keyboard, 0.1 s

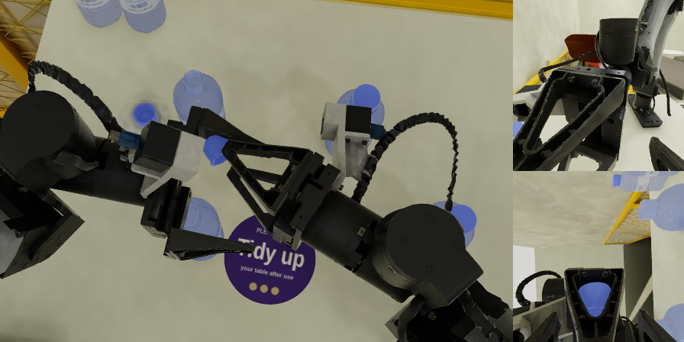R -18 480 151, -84 2 55, 1 100 -3, 67. L -4 478 119, 98 0 -20, -20 -1 -98, 92. Camera 701, 0 96 29, 100 0 0

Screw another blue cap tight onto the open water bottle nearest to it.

R> w1
